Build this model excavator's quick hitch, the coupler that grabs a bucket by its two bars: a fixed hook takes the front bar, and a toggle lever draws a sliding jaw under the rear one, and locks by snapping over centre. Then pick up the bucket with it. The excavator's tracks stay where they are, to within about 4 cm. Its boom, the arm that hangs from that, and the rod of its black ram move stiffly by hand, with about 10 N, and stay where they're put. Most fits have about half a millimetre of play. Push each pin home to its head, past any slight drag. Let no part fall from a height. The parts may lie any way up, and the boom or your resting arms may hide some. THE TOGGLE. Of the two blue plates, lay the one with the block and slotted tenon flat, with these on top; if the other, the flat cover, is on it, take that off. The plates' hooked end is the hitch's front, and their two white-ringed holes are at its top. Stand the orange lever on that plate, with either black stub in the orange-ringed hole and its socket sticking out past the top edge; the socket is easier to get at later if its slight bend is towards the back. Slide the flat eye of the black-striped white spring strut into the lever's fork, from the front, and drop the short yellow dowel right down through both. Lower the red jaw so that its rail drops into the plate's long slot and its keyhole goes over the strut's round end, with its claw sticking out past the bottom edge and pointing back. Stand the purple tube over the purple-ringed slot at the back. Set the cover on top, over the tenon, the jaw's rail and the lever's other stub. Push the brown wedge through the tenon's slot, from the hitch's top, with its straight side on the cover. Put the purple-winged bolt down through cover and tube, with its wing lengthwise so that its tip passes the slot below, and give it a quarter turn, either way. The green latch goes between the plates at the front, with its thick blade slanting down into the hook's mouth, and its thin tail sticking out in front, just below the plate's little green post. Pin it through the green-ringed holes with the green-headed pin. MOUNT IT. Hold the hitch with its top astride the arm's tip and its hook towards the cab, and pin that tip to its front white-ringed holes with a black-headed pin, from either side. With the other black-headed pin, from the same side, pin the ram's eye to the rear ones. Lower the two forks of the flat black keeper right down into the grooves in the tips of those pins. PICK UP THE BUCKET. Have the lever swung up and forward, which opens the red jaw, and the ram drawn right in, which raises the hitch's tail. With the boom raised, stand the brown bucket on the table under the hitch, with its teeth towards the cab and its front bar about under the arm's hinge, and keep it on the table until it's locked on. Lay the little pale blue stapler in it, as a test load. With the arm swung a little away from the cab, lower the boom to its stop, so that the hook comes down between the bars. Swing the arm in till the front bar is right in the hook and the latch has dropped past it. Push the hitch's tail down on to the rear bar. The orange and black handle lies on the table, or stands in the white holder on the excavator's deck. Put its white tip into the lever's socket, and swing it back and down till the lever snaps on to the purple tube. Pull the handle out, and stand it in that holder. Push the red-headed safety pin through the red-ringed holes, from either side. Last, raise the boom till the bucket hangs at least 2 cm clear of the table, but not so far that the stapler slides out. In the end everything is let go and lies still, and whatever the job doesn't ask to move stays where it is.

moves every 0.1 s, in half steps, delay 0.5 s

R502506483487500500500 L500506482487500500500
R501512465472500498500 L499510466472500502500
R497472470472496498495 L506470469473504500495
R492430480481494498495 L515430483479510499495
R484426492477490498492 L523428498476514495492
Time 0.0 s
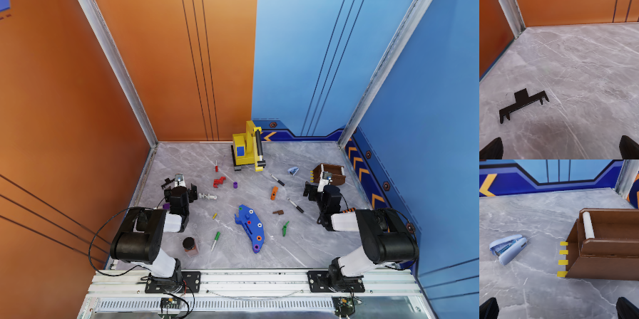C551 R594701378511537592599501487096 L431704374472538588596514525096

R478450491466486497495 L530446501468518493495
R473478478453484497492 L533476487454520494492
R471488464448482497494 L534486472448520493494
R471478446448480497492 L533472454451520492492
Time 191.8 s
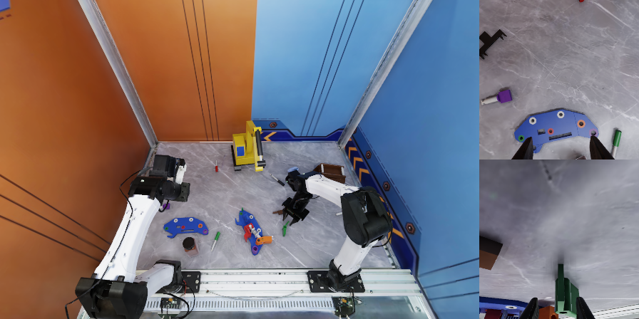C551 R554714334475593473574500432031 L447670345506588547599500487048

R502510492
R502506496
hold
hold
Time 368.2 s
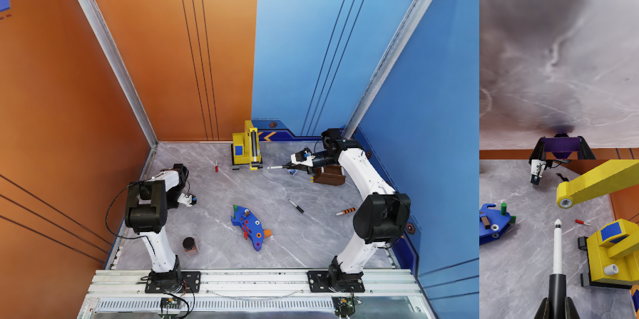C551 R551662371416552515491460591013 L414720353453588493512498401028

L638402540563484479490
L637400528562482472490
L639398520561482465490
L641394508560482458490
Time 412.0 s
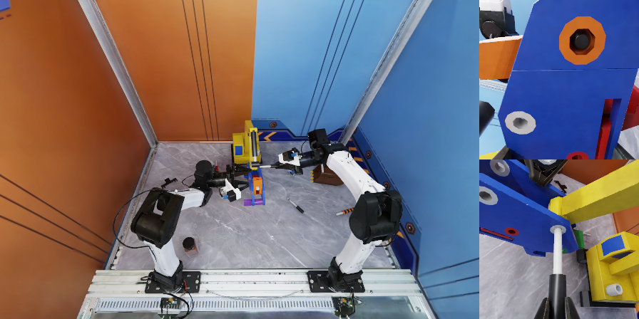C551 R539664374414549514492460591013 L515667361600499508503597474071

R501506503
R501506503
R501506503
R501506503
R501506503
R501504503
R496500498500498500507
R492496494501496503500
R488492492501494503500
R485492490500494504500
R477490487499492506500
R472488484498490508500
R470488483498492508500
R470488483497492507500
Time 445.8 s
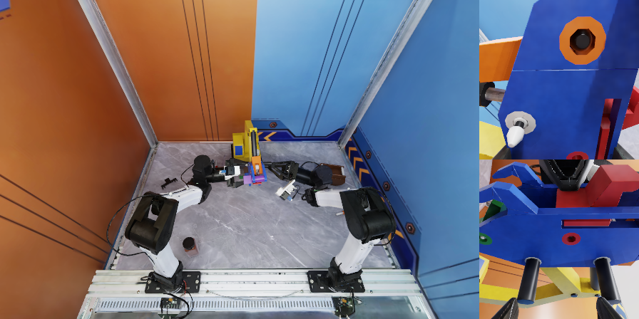C551 R532658369404483524504412453064 L515659362599498510510551414071

R485488475505486498500
R486488478505488498500
R488488479505488498500
R488488479505488498500
R488488479505488498500
R488488479505488498500
R487488481504490500500
R489488481504490500500
R491488482504490500500
R490488484504492500500
R490488484506492501500
R492490485506492501500
R492490485507492499500
R492490485507492499500
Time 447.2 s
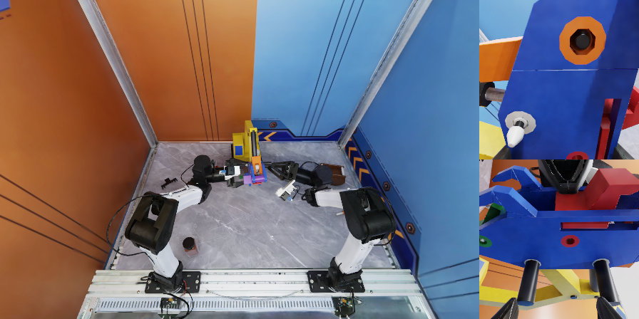C551 R532658369404483523504412453064 L515659362599498510510551414071

R490490484507492499500
R490490484507492499500
R492490485507492499500
R492490485507492499500
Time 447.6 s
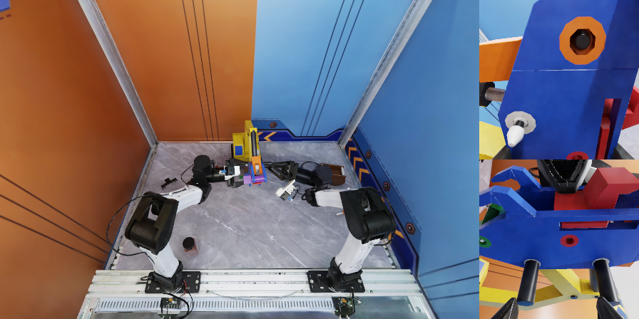C551 R532658369404483523504412454064 L515659362599498510510550414071

R490490484507492499500 L500500500500500500517
R491490482507492499500 L500500500500500500517
R492490485509494500500 L500500500499500502515
R492490485508494502500 L497510505494500504500
R492490485508494502500 L497516507489498504500
R492490485506494501500 L497516507487498505500
R492490485506494501500 L485514499489502504500
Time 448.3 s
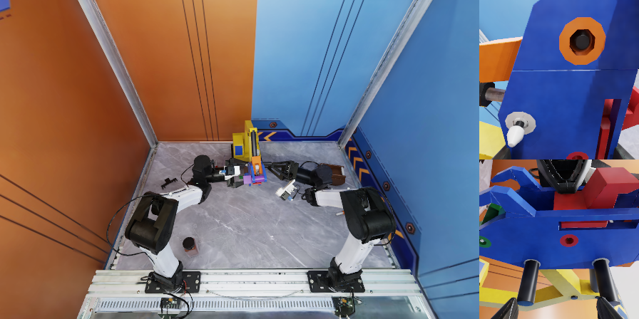C551 R532658369404484522504411454064 L515658362600497510510552415079

R494490486508494502500 L472512493492506503500
R494490486508494502500 L444522511482494505500
R492490485509494500500 L418538532470480508500
R492490485509494500500 L412554568450462512491
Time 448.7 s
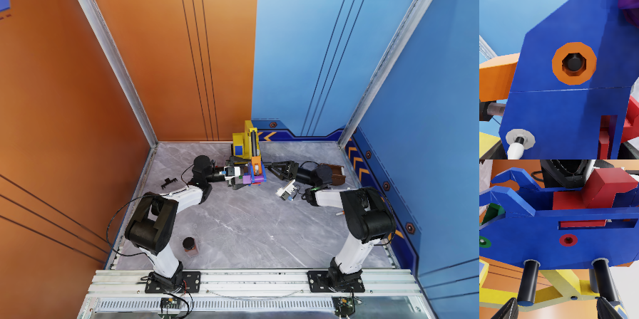C551 R532658369404484522504411454064 L515657361600496509509554417086

R492490485509494500500 L418566596438450514491
R494490486509494500500 L422576607430442515488
R494490486509494500500 L414576614431436518493
R492490485509494500500 L399586604430434522490
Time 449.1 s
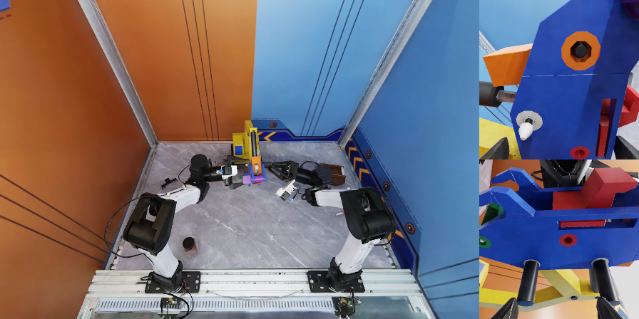C551 R532658369404484522505411454064 L510658363599498511511552415086

R494490486509494500500 L387600592426434524493
R494490486509494500500 L379612571424436528490
R494490486509494500500 L375620553424438530493
R492490485509494500500 L371620538430444535491
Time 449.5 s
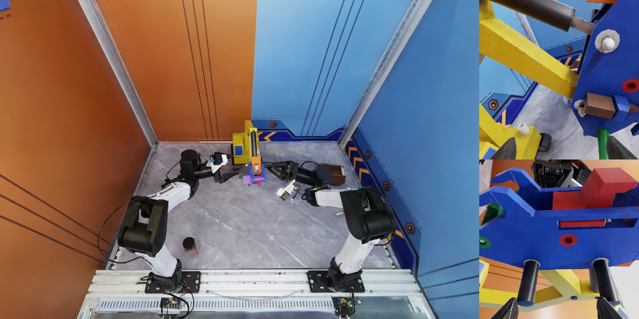C551 R532658369404484522505411454064 L497663376594509534530532410073

R494490486509494500500 L368616530436450540494
R494490486509494500500 L365612526444462548500
R494490486509494500500 L367610523446472552500
R494490486509494500500 L366610516446484556500
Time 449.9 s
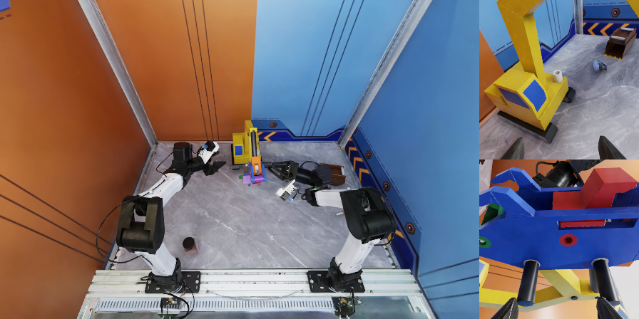C551 R532658369404484522505411454064 L481670390576532556556511418060

R494490486509494500500 L366610507445492558500
R494490486509494500500 L367608490442500556500
R494490486509494500500 L366606473438506555500
R494490486509494500500 L370602453436512551500
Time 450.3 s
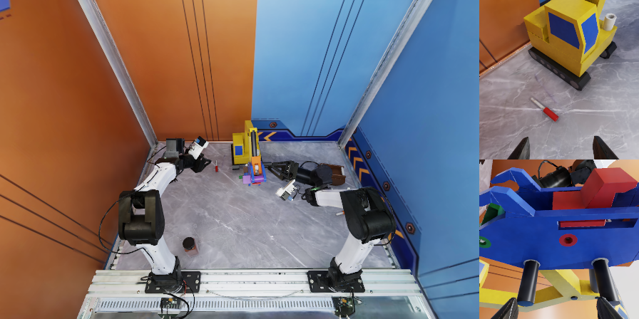C551 R532658369404484522505411454064 L463680397555556561573504431053

R494490486509494500500 L371596436431518547500
R494490486509494500500 L380590422432520540500
R494490486509494500500 L386582419432522536500
R494490486509494500500 L407572420439520526500
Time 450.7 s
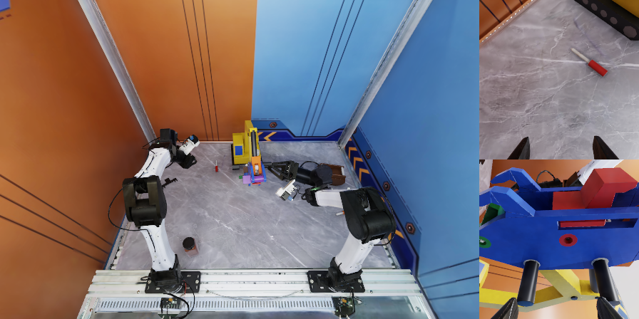C551 R532658369404484522505411454064 L440691404529582549576512436053

R494490486509494500500 L426562429446518521500
R494490486509494500500 L452552439457512511500
R494490486509494500500 L470544452466508506500
R494490486509494500500 L485538462475504501500
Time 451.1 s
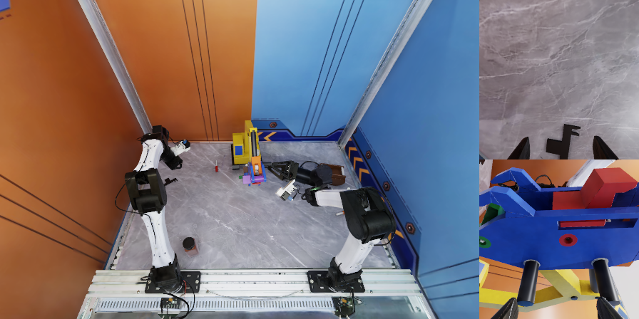C551 R532658369404484522505411454064 L420700401510596527569513429053

R494490486509494500500 L494536471480502499500
R492490485509494500500 L498536472481502498500
R494490486509494500500 L499536475484500497500
R494490486509494500500 L498536477484500497500
